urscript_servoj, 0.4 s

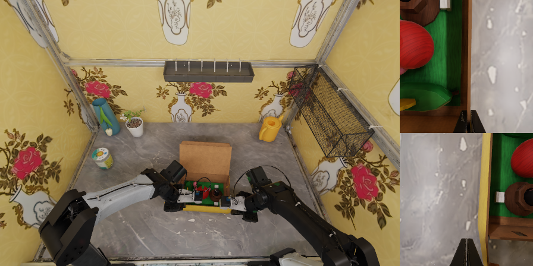R joints 17 72 42 -50 -29 -70, 189 -165 81, 2 50 -87, 100 -2 1, 0. L joints -42 97 63 -41 16 51, 226 37 66, -1 -37 -93, -100 8 -2, 2. Camera -68 -16 845, 66 -2 -75, -2 -100 1
servoj([0.2884, 1.2493, 0.7322, -0.8653, -0.4978, -1.2138]) # right
rq_move(255) # right
servoj([-0.7401, 1.6873, 1.0946, -0.7233, 0.2857, 0.8851]) # left
rq_move(248) # left

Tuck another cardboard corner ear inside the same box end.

servoj([0.2646, 1.2694, 0.7011, -0.8697, -0.3681, -1.2086]) # right
rq_move(255) # left
